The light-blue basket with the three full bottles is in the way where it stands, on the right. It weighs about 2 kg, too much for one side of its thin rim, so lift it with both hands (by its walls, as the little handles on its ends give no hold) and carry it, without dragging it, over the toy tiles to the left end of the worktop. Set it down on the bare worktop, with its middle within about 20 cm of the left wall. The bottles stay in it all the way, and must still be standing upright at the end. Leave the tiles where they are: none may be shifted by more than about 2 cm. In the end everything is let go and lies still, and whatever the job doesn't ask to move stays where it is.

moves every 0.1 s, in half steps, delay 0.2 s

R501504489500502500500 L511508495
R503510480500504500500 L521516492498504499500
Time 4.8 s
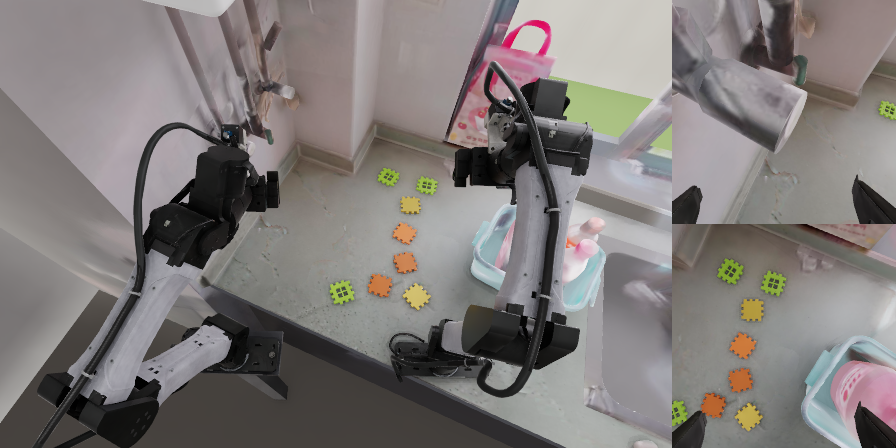C560 R568646359500588547600501497092 L458646359502555583600500497092

R507516460500510500500 L542526486496506499500
R515514444503514497500 L556532484496506499500
R519506449505514496500 L550528486
R523506450506514498489 L549526488498498501490
R529514448502516499489 L554524491498498499490
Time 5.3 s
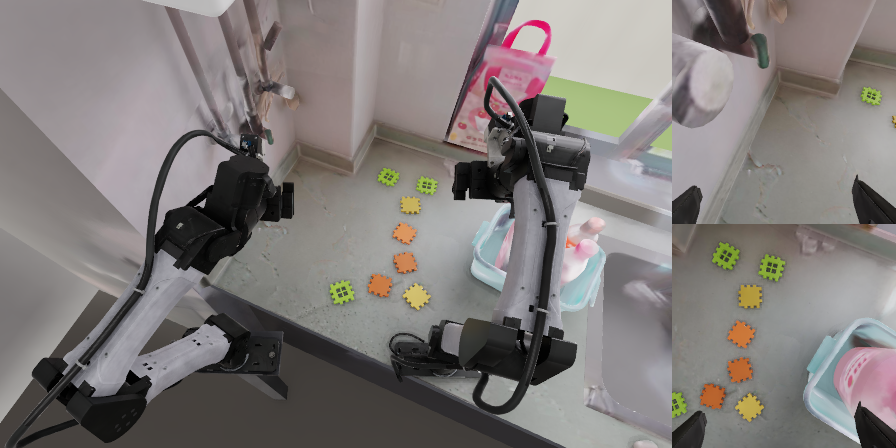C560 R569650352501589545600502494092 L467651356509558581599499489092

R532518443502516499495 L562526491498500499494
R531514441502512499489 L566526491498500499489
R529514442502508499489 L571522494498500499489
R530514444502506499495 L572516496499500496494
R531516447502504501489 L575508499500500494488
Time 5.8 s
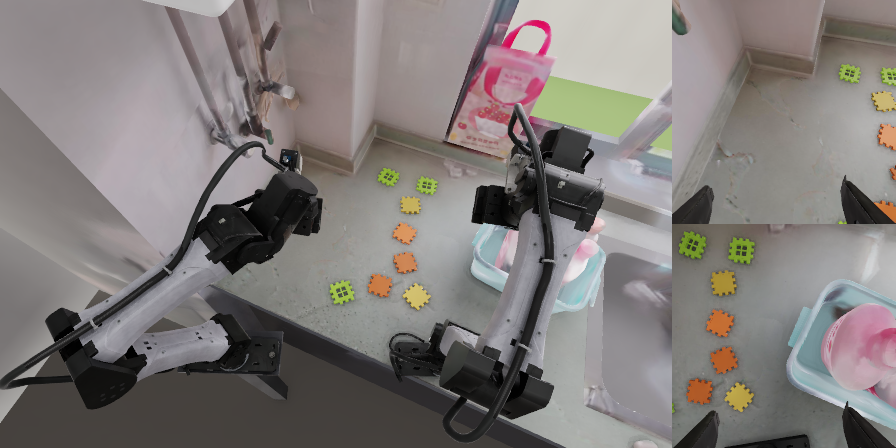C560 R575653342508589544598501481076 L480658353513563577599500483077

R531514449502502501489 L580496502502502491488
R530514454502500501494 L584490503504502491494
R531512456502498501489 L589482506505504488489
R533512457504498501489 L589482506505504488489
R536512460504498501495 L589482506503506489494
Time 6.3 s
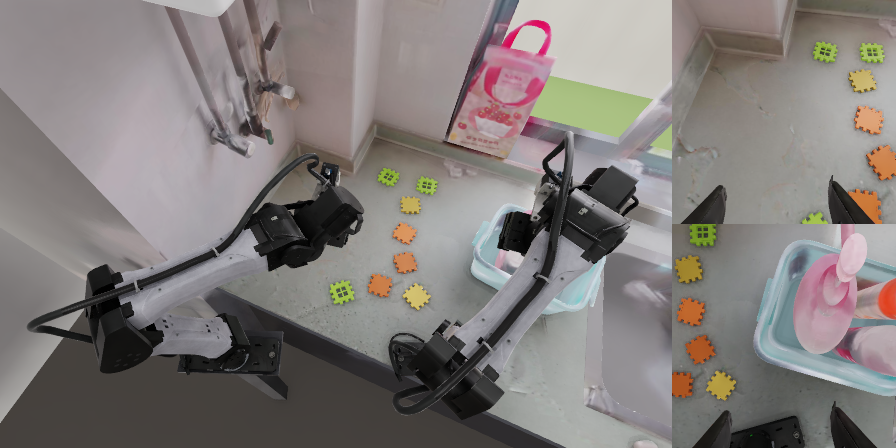C560 R585658328512590541595502468057 L497667350516568571597502477058

R538514464504498501491 L593482505501506489491
R540514466502496501492 L595484506501508489491
R543514467502498501500 L599486505501508489500
R545516468503498503495 L601488502499510490495
R547514470503498503495 L602488500497512488495
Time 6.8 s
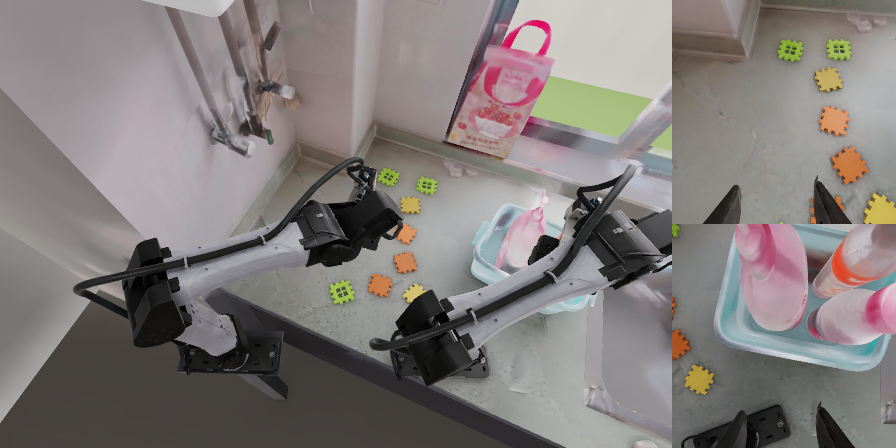C560 R595660318514591539592503460041 L514671350520570568596500471042

R550512471504500501500 L602488500497512488500
R553510474504500499500 L604488499497512488500
R557508475504502499500 L606490499497512488500
R564506475503502497500 L606492499497514488500
R569504480505504496500 L606494499495514489500
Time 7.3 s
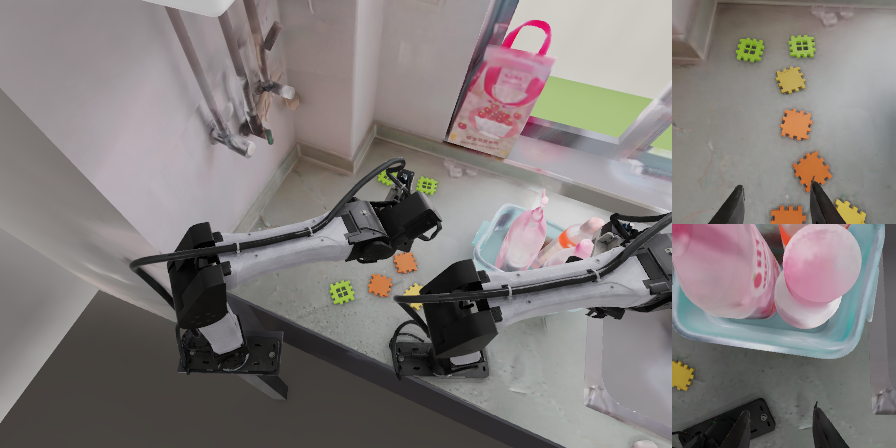C560 R605666310510592537589508455037 L532674350525573564593499464038

R570502482505504494500 L606494499495514491500
R570504484503506497500 L606496499495516491500
R570508490503506497500 L603500497496516493500
R572512496503508497500 L601502496496516495500
R568516497502510499500 L600504494497518497500
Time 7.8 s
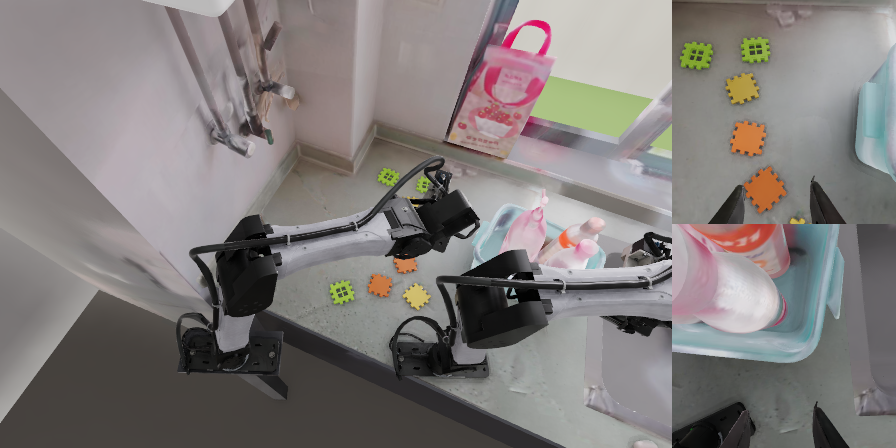C560 R617671305509593536586511450037 L551677351532574558591494458038

R564520507500512500500 L598508495495518497500
R558522514501512502500 L594508494497518497500
R549520519501512502500 L586506494497516497500
R535510519500508500500 L562500493499514496500
R527504521500508500500 L554498493499512496500
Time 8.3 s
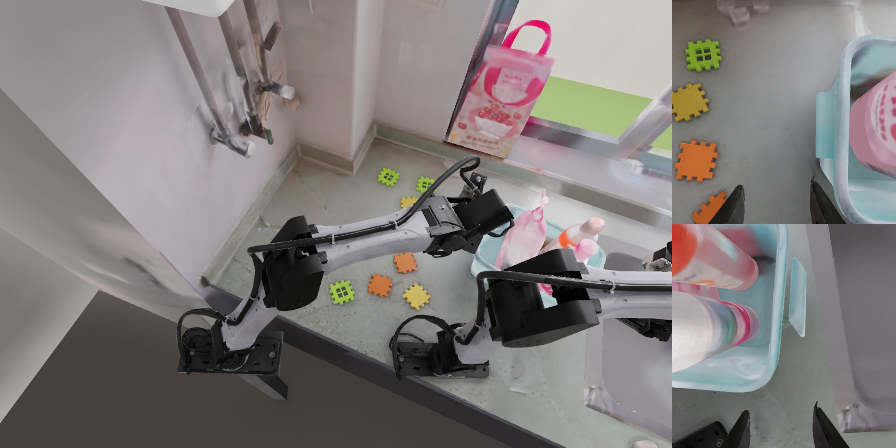C560 R629678305508593535583513446037 L568682351537577552587491452038

R523502522499506498500 L548496494501512496500
R523504522501506498500 L548498494501510496500
R520504519501506498500 L541502492499510498500
R515504516 L538500493499510498500
R513506515501504502500 L534496494501508496500
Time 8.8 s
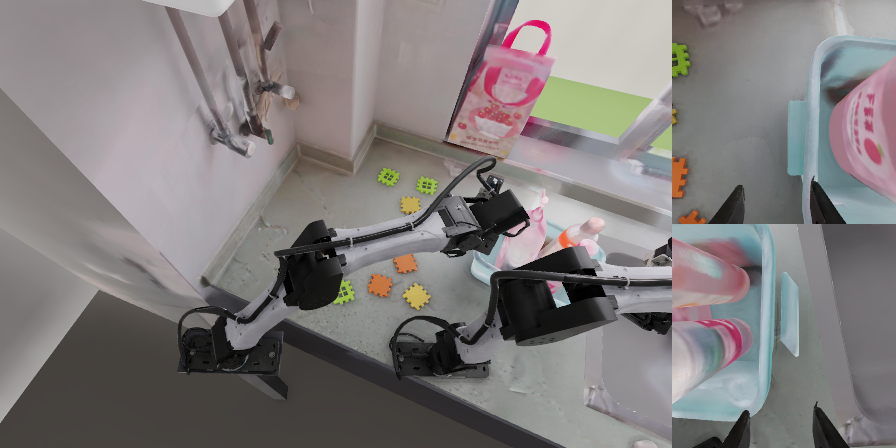C560 R633681309508594534581514443037 L576685351539578549585490448038

R511506516 L530496496501508496500
R511508516 L529498494501508498500
R511504518502504499500 L529500494501508498500
R508502514 L526500495501508498500
R505502511 L521496494501506498500
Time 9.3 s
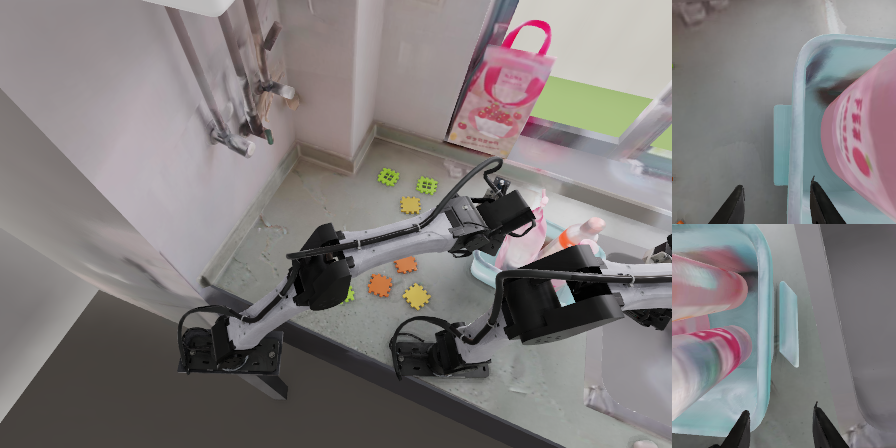C560 R634683311507594533580514442037 L579686351540578547584489446038

R504502507 L517490493503506497500
R504502507 L515488496503504497500
R504502507 L515490494503504497500
R504502505 L515490496503504497500
R503502503 L513490496503504497500
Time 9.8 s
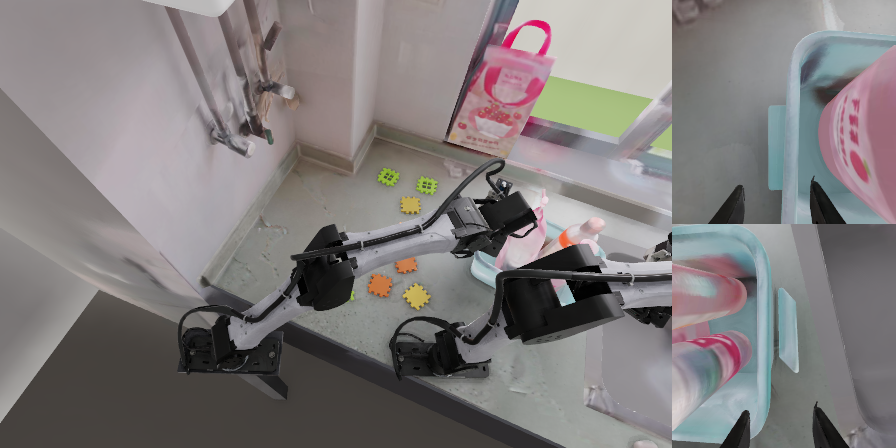C560 R635683312508594533579514441037 L581688351541579546583489445038

R503500503 L513490496503504497500
R503500503 L513490496503504497500
R503502503 L513490496503504497500
R503502503 L513490496503504497500
R503502503 L513490496
R503502503 L510494497
R503500503 L504498501
R501500504 L503500503
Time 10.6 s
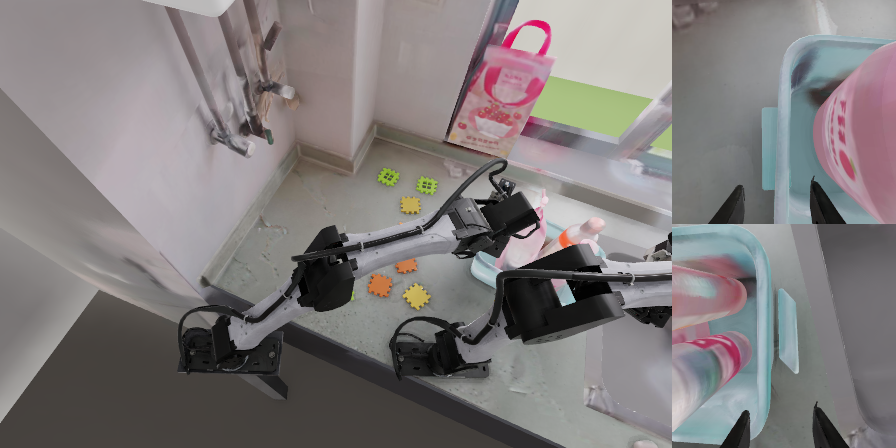C560 R635683312508594533579514441037 L582686350542578546582489444038

R501498504 L503500503
R501498504 L503500503
R501498504
R501498504
hold
hold
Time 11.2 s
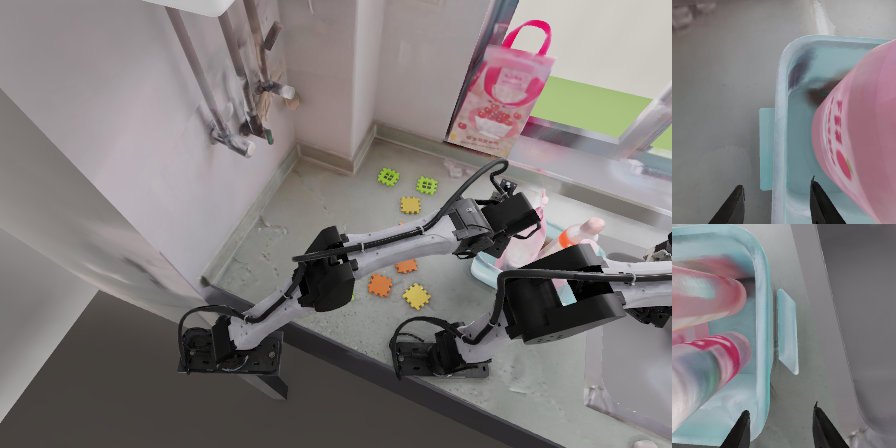C560 R635683312508594533579514441037 L582686350542578546582489444038

hold
R495504506 L505504503
R491508511 L507510504
R482522516 L513526509
R476532519 L518536512
R477534515 L518542513
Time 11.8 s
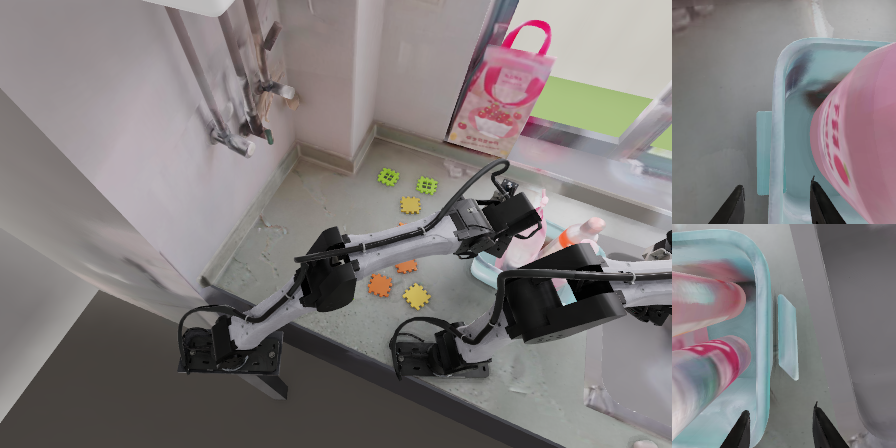C560 R635685314508594534579514441037 L583687350543578546582488444038

R481528512 L512538513
R485520506 L508528512
R487514504 L505520511
R490506501 L503520510
R492504500 L505520509
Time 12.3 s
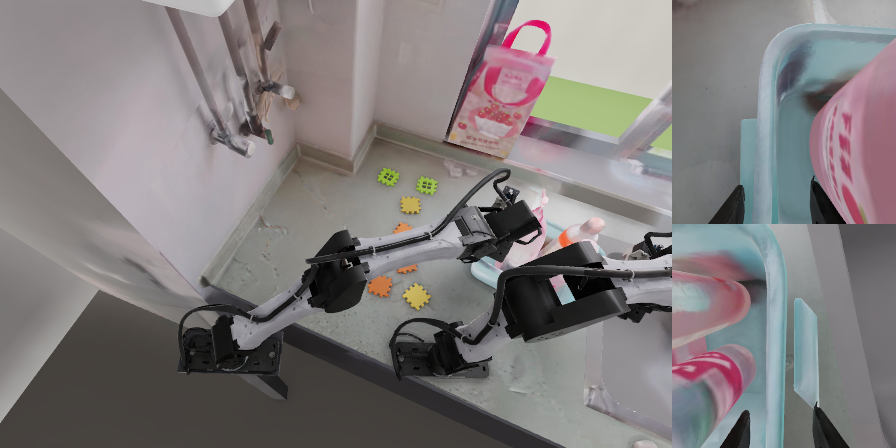C560 R633693317507594534579516441037 L587694351543577546582489443038

R492504500 L505522509
R492506500 L505524509
R492508500 L504524507
R492504500 L502524508
R491500498499500498463 L502522506499500502463
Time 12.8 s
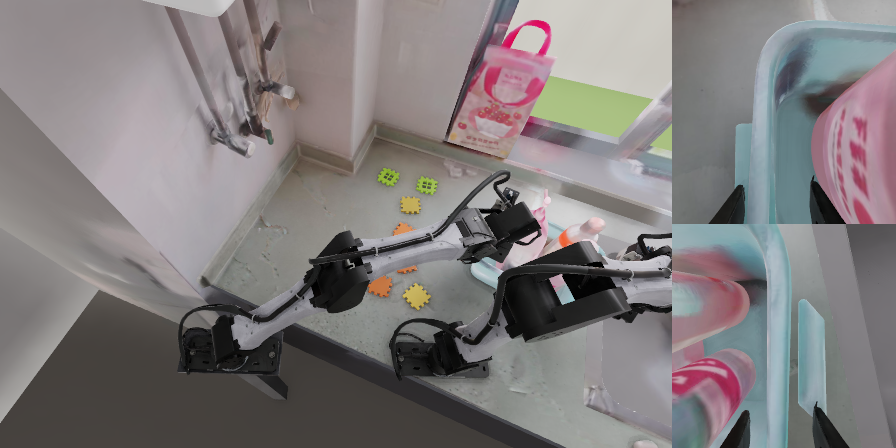C560 R633697318507594534579516441037 L588696352543577547582488443038

R493496496498500499463 L502516506498500501463
R494494495498500499488 L499508504498500501486
R494496493 L499508502
R494496493 L499508502
R494496493 L499508504
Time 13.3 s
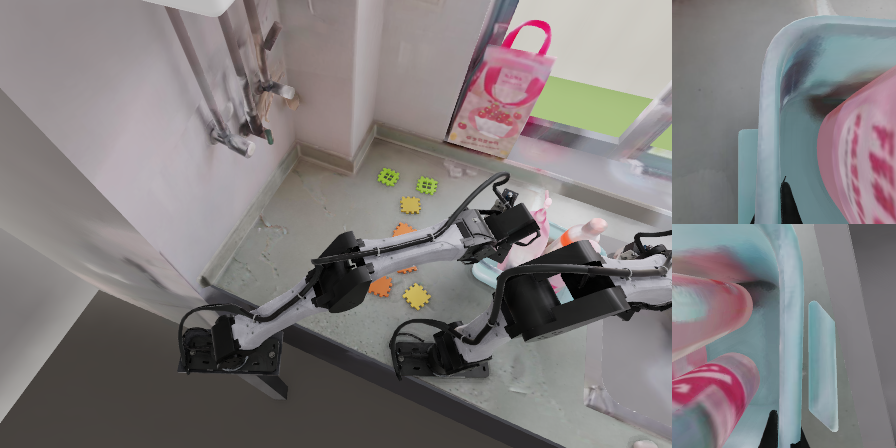C560 R632697319507594534579515441004 L589698353543577547582489444003

R493496491 L499508504
R493496491 L499508502
R496496493 L499508502
R494496495 L497508505
R494496495 L497508505
R494496495 L497508503
R494496495 L499508502
R494496495 L497508503
R494496495 L497508505
R495496497 L497508503
R495496497 L497508503
R495496497 L497508503
R495496497 L497508503
R495496497 L497508503
R495496497 L497508505
R495496497 L497508505
R495496497 L497508503
R495496497 L497508503
R495496497 L497508503
R495496497 L497508505
R496496499 L497508505
R496496499 L497508505
R496496499 L497508503
R496496499 L497508503
R496496499 L497508505
R502482508507498494497 L498482509506500498498
R509468518514498490497 L501454510512498497498
R512448528519496486497 L499430517517498495498
R514430535526494482497 L497402526523496491498
R515412537528494482497 L495384526524496491498
R516394541529492479497 L494368529526494488498
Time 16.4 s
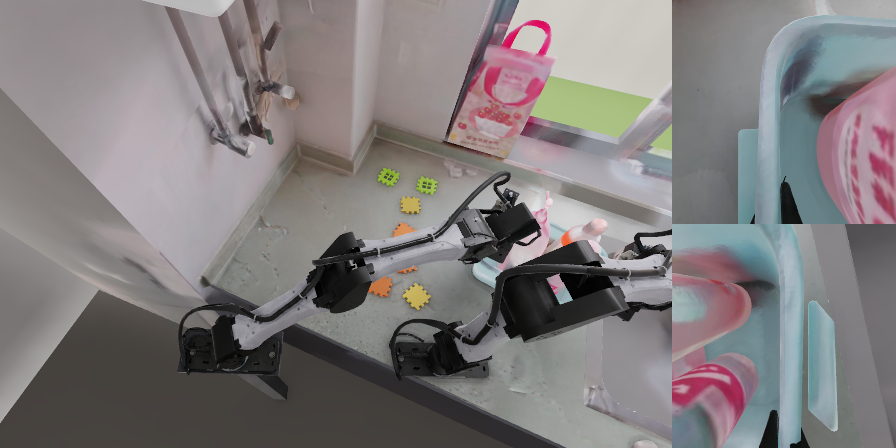C560 R633697319508594533579514440004 L589698353543578546582489444003

R515380544531490477497 L489360528525492485498
R514368550530488473497 L485354529526490482498
R498374559530482473497 L461360530526484482498
R483386565530478475497 L440372530524478483498
R461402574529472477497 L408386528523472487498
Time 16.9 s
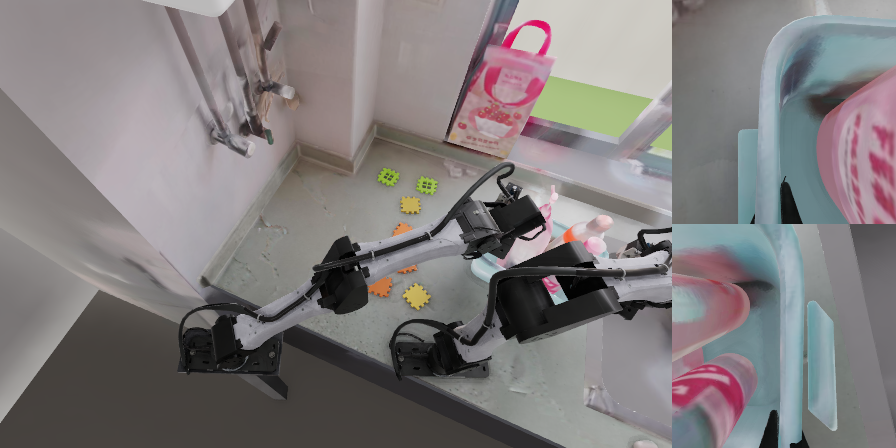C560 R630692318507594533578515440003 L587692352541579546582491443003

R447412584532468480497 L390392531524468489498
R454424580532472482497 L404398534526472490498
R447436578532472487497 L401408531525472493498
R442442579530470489497 L396414530525470493498
R441442577530472489497 L398416529525472493498
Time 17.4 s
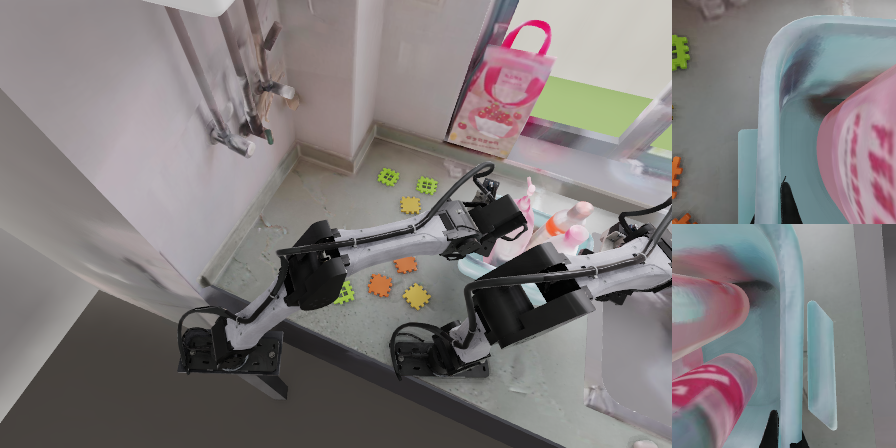C560 R623687323506594533585512448003 L576688352538577550587489452003

R436442581532472489497 L394414530525472493498
R431442580533472491497 L392416531527472492498
R437442578531472491497 L400416529527472492498
R434442581531472493497 L398418529527472494498
R429446581531472493497 L394422528526472495498
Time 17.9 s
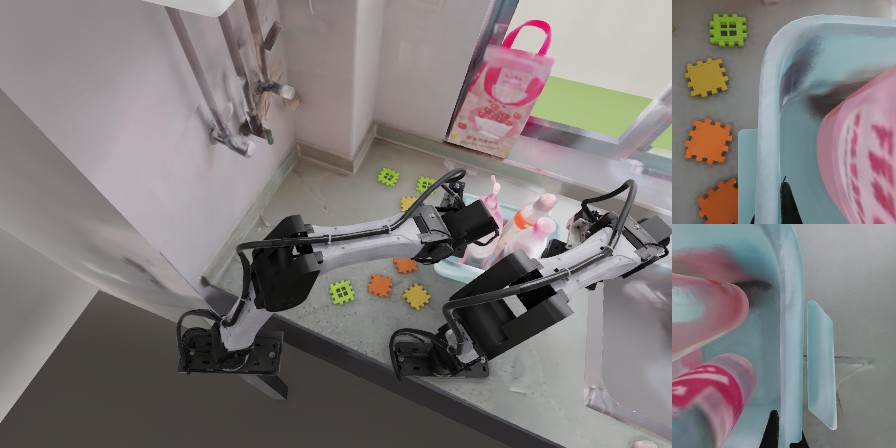C560 R609687330502594533591512461003 L558688351530578556593489465003

R432448576530474496497 L399424527526474495498
R428448577530472497497 L397426525526472495498
R425446580530472497497 L395428526526472495498
R430450576529474498498 L401430526526474495498
R426450577529474500498 L397430525528474496498
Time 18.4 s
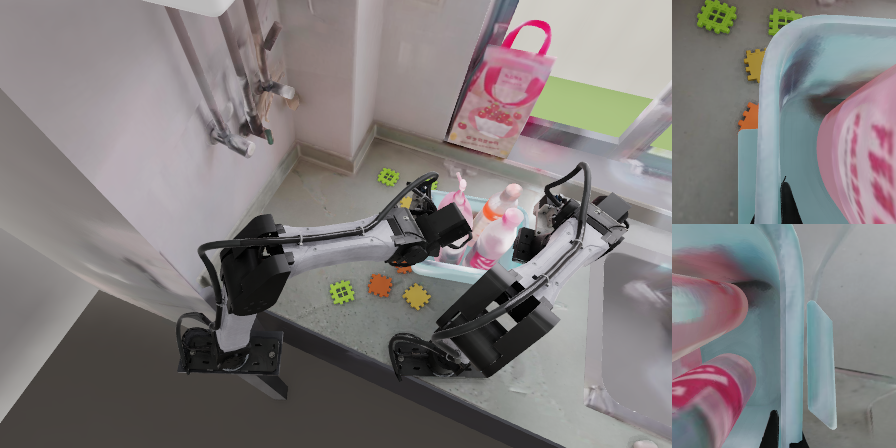C560 R598687336498594533596512473003 L544687351522577559597489477003

R420450577529472500498 L395432524526472497498
R423450572530474502498 L398432523527474499498
R421450573528474502498 L399432525527474499498
R418448576528474502498 L396434523527474499498
R419450573528474504498 L398434523527474499498
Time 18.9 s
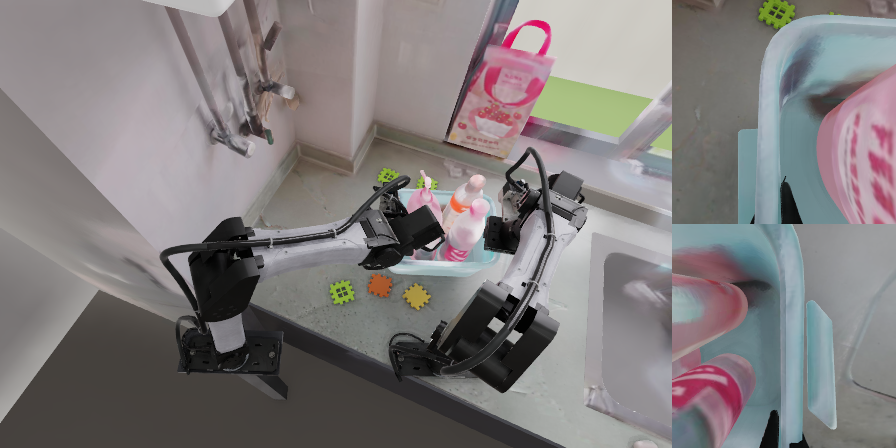C560 R583687344493594533599511488003 L528687351513577562599489493003

R417450572529474506498 L398434523527474501498
R415450572526474505498 L396438522527474501498
R415450572526474505498 L400440520527474501498
R413450575524472505498 L398442521527474501498
R412450577524472505498 L398444523527472501498
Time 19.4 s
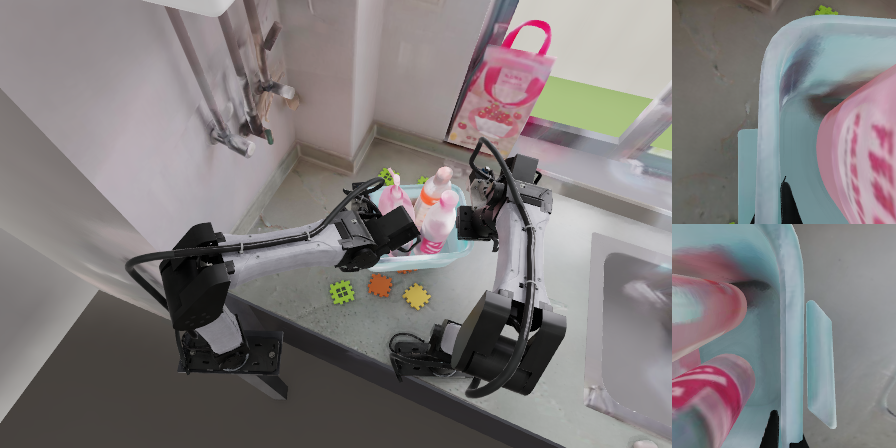C560 R570686351490594532599511500003 L515687351506577564599489504003

R412448579524472505498 L401444524527472499498
R411442582526472505498 L401442526529472500498
R410436584528470504498 L401440526529472500498
R410436584529470506498 L401440526531472499498
R406438585529470506498 L401444526532472501498
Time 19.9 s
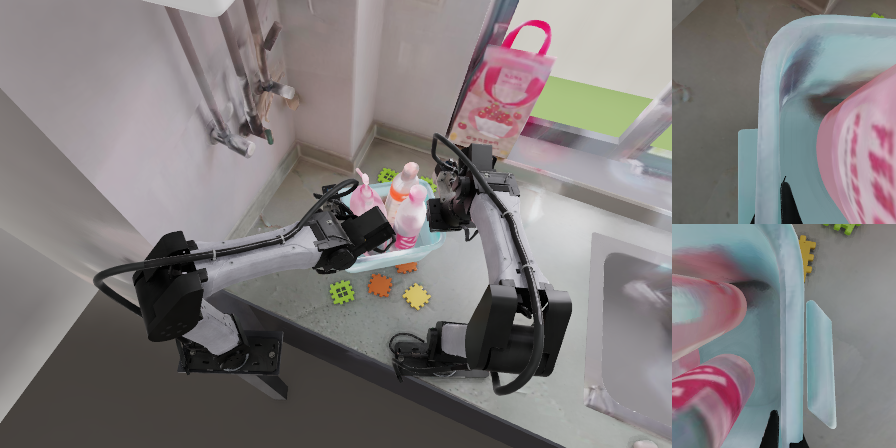C560 R554688357484594529598512513003 L499688350496578563598491518003

R401438584529470506498 L399448525530470502498
R401440584527470507498 L399450525530470504498
R399440583527470507498 L399452525530470504498
R399440583527470507498 L399454525530470504498
R402440578527472509498 L403454524529472506498
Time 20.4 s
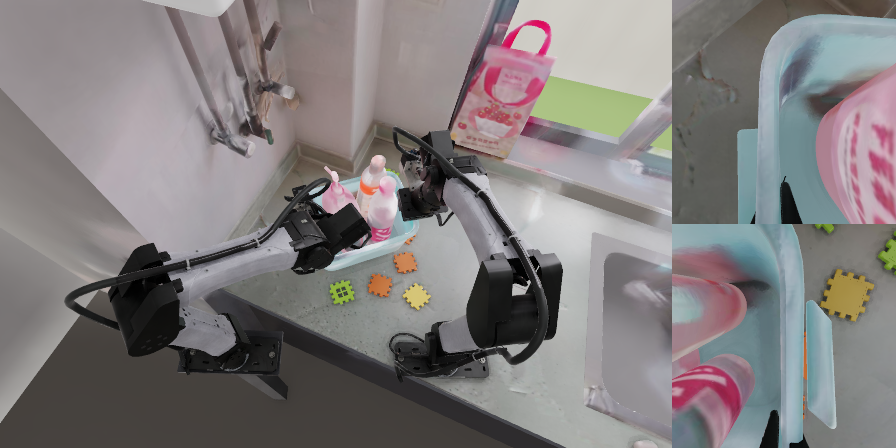C560 R539689365480594527596512527003 L486688350488578562595490531003

R400446579526472509498 L400458522529472506498
R397452577526470509498 L400462522529470508498
R412450571526474509498 L413462523529474508498
R419454567526476509498 L419466523529476508498
R421454566526476509498 L421468523529476508498
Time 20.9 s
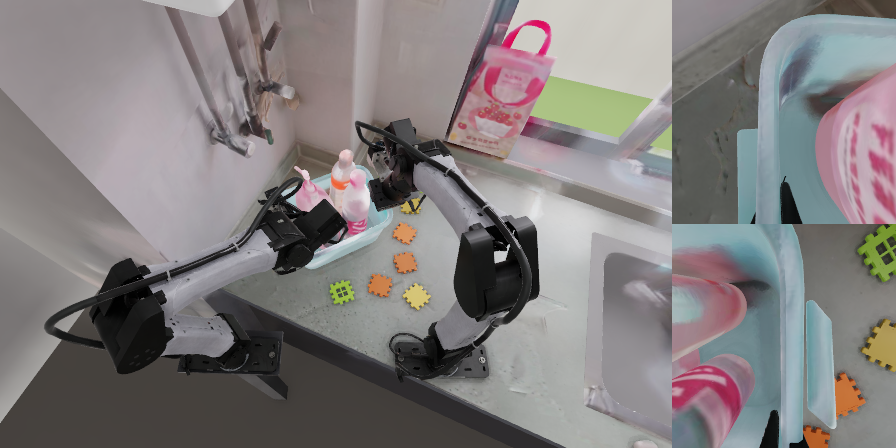C560 R524691372477594524591512539003 L473690350481578560590490543003

R426458563526478509498 L426468523530476510498
R436458558526480511498 L433468521530478510498
R452460551526484509498 L446474522530482510498
R461464546526486509498 L452478522530484510498
R465472539519488509498 L457482517526486509498
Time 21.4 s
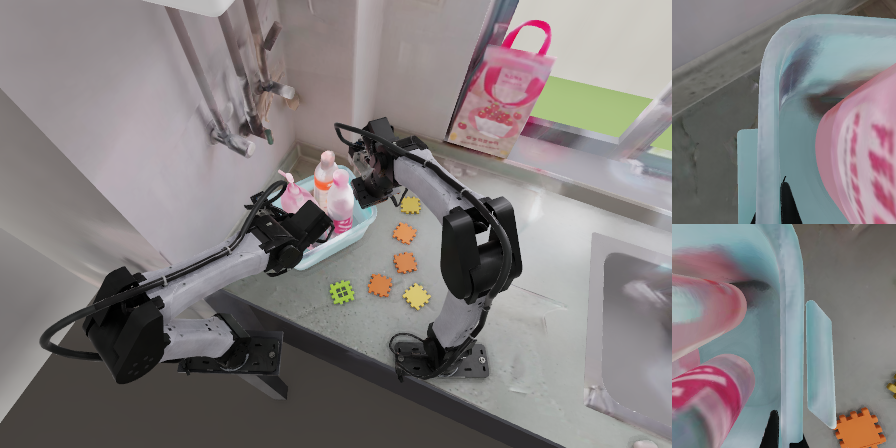C560 R516695376476594522588512545003 L466694351477578558587490549003

R469482530515488510498 L459486510519488509498
R471492523511490509498 L462492505515488508498
R474494520509490508498 L466494504513490509498
R475492522509490508498 L466492504513490509498
R476496519507492509498 L466494504511490509498
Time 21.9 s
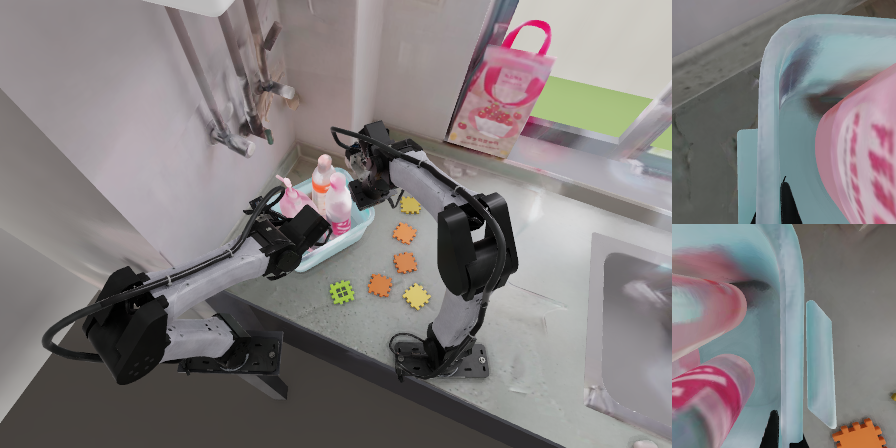C560 R515697377477595522588511547003 L466697351477578558586488550003

R476496519507492509498 L466494504511490509498
R476502517504492507498 L466498499509490508498
R477506515502492508498 L468502497506490507498
R478512510502492506498 L469506494504492507498
R479518508500492506498 L471510492502492506498
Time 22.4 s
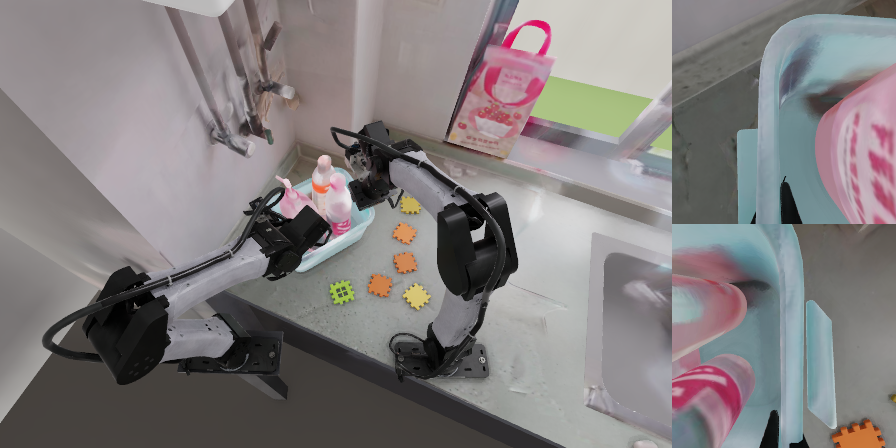C560 R515697377477595522588511547003 L466698351477578558586487550003

R479518508500492506498 L469508492502492506498
R479516508500494506498 L469508494502492506498
R479516508498494507498 L471508494502492506498
R481516507498494507498 L471506492502492508498
R479516508498494507498 L471506494502492508498
R479516508498494507498 L469506494502492508498
R481516507498494507498 L471506494502492508498
R479516508498494507498 L471506494502492508498
R479516508498494507498 L471506494502492508498
R479516508498494507498 L469506494502492508498
R479516508498494507498 L469506494502492508498
R479516508498494507498 L471506494502494508498
R481516507497494505498 L471506494502494508498
R483516505497494505498 L471506494502494508498
R483516505497494505498 L471504494502494508498
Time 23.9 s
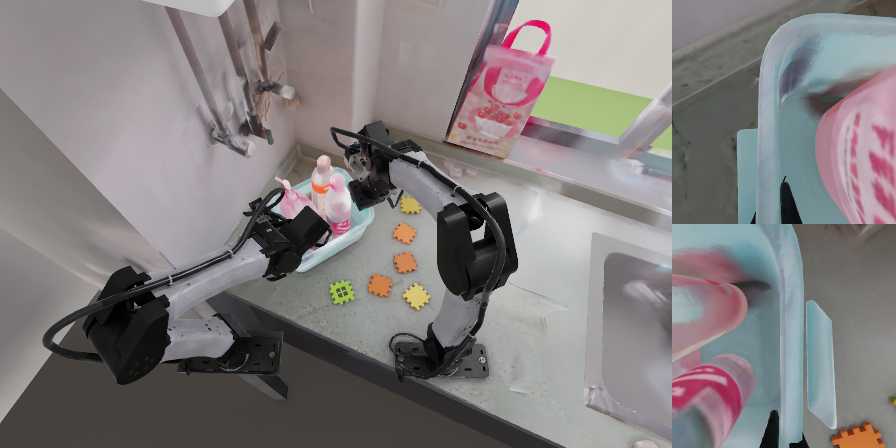C560 R514698377476594523587510547003 L466698351477578558585487551003

R483516505497494505498 L471504494502494508498
R483516505497494505498 L471504494502494508498
R483516505497494505498 L471504494502494508498
R483516505497494505498 L471504494502494508498
R483516505497496505498 L472504496502494508498
R483516505497496505498 L474504495502494508498
R492504502497496505534 L481500493502494508535
R502494499497496505534 L492494494502494508535
R506480498497498503521 L496482493501494504522
R509468502 L504472493
R518436512 L516440489505498494500
R526408518509504502500 L522420483509500493500
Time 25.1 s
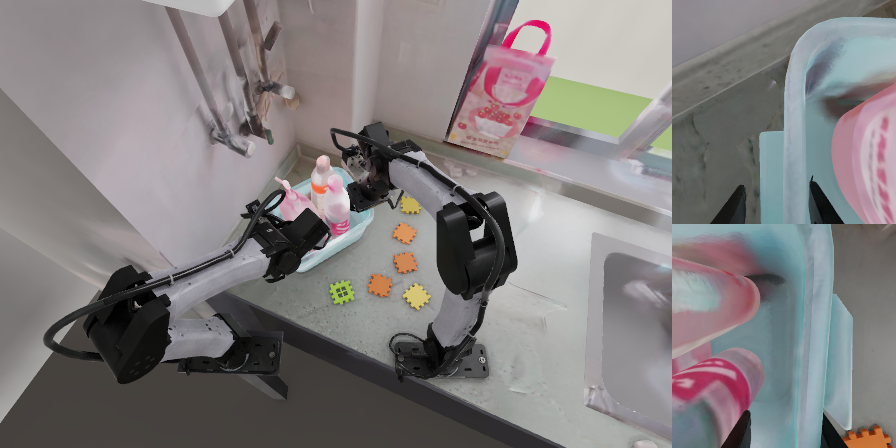C560 R513698375473595518585514551036 L463698349471578556584493553037

R545390520511504501500 L528408473512500490500
R560376522513504502500 L530406466511498488500
R555396524517504501500 L526430476511496487500
R538424522517504501500 L524454489512494484500
R525452514513502501500 L514474492509494487500
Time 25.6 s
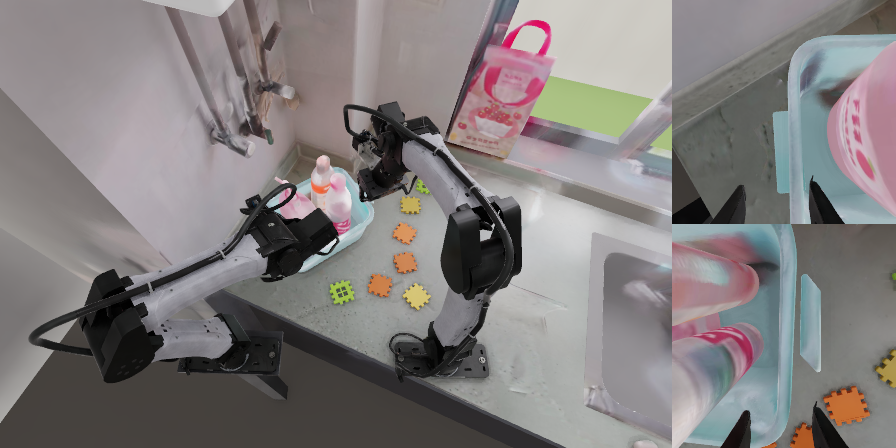C560 R520684375473595515585516550036 L465685343470577556586496551037

R522462512508504500500 L512478492505496490500
R525460514508504500500 L513478494506496492500
R525458514510504499500 L513478494506498492500
R523464514510506497500 L511480495504498493500
R520470511508506498500 L510484497504500493500
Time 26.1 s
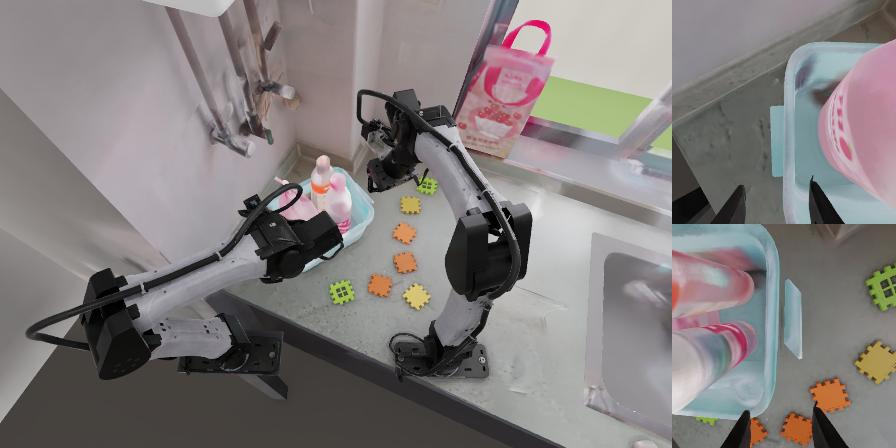C560 R523678376471594517584516552036 L466681341471577557584492553037

R516472512508506498500 L510486499504500493500
R516474512508506498500 L510486499505500494500
R513474511508506498500 L510488499505500494500
R513476511508506498500 L510488499503500495500
R513476511508508498500 L508488500503500495500
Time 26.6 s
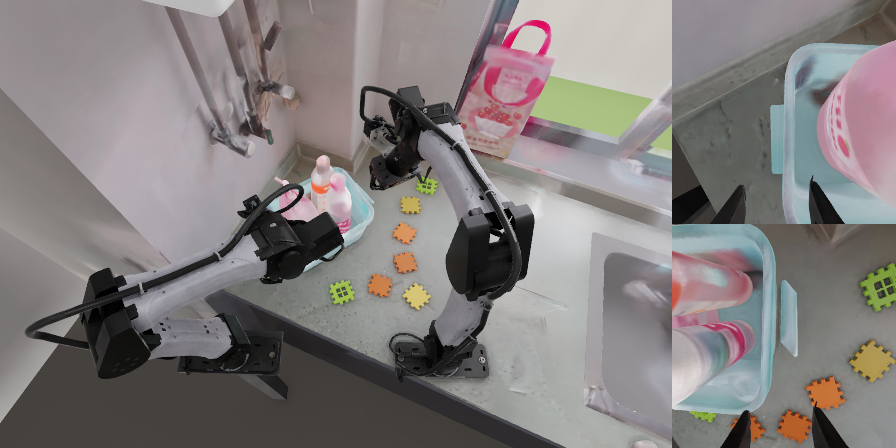C560 R524677376471594517584516552036 L466681341471576558584491554037

R513476511508508498500 L510488499503500495500
R513476511508508498500 L510488499503500495500
R513476511508508498500 L510488499503502495500
R513476511508508498500 L510490499
R513480509506506498500 L508490500
R512484505506506498500 L508490500
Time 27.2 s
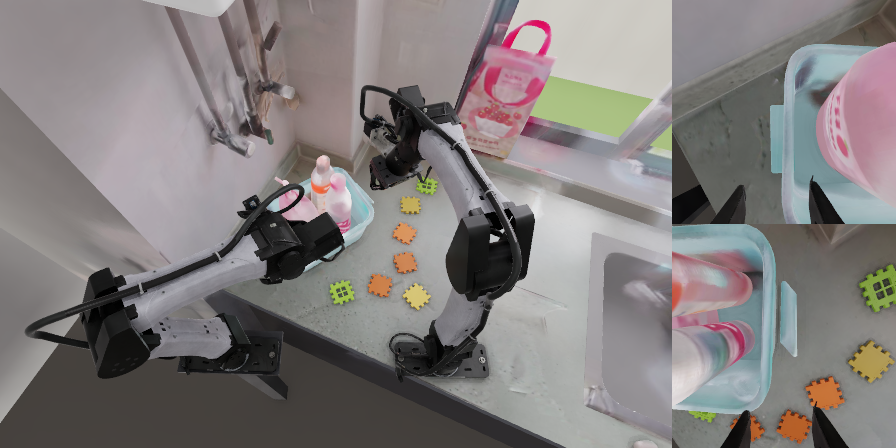C560 R525677377471594518584516552036 L467680340471576558584491554037

R509490502 L508490500
R506494500 L508490500
R505496503 L508490500
R505498503 L508490500
R505498503 L506492500
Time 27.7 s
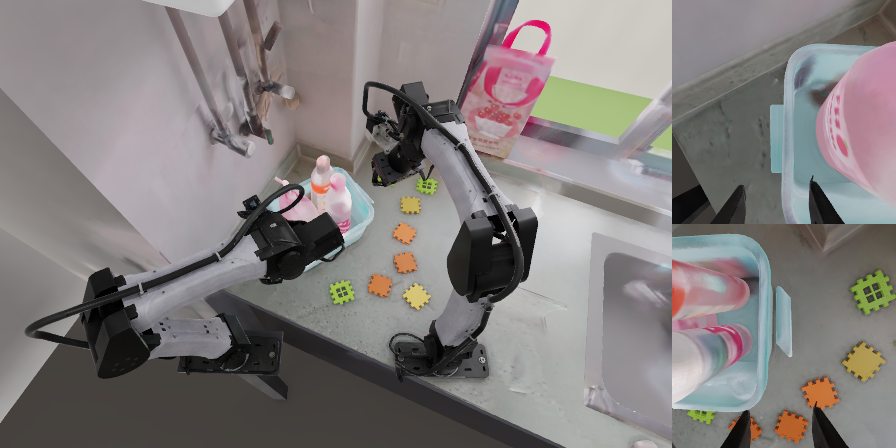C560 R525675377471594521584514552036 L467680340471576558584491554037

R505498503 L502494499
R505498503
R505498503
R504498501
R502498501
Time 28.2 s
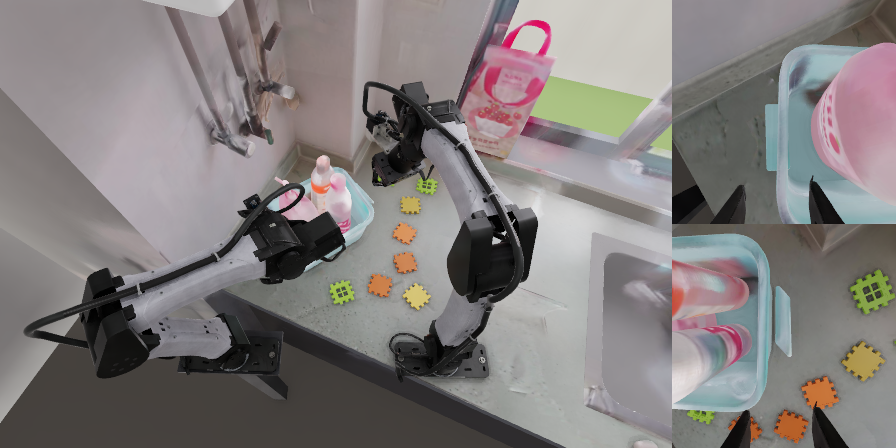C560 R526675377472594521584514552036 L468679341473576559584489553037

hold
hold
hold
hold
hold
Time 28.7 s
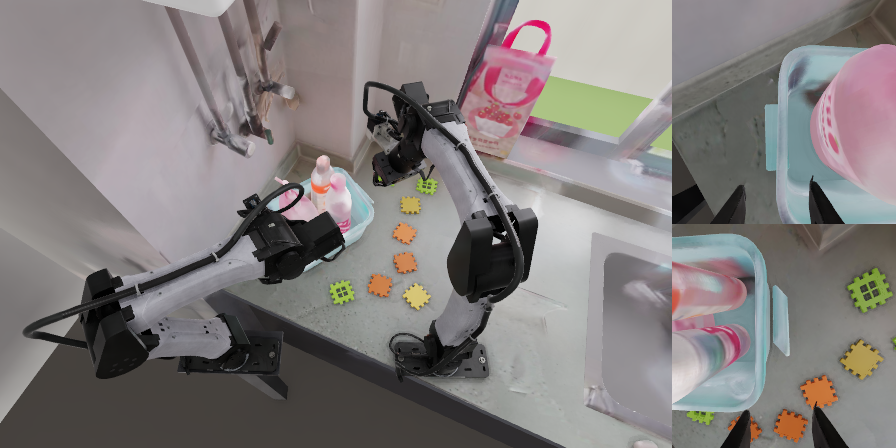C560 R526675377472594521585514551036 L468679340473576559584489553037

hold
hold
hold
hold
hold
